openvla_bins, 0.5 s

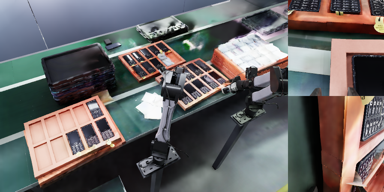R 557 -72 1374, -41 -2 91, -35 -92 -18, 46. L 124 -86 1376, -41 -10 91, 84 -44 33, 30. Camera 1004, 0 -67 -75

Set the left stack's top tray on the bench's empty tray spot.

131 110 103 94 145 115 133 129 98 110 128 129 128 85
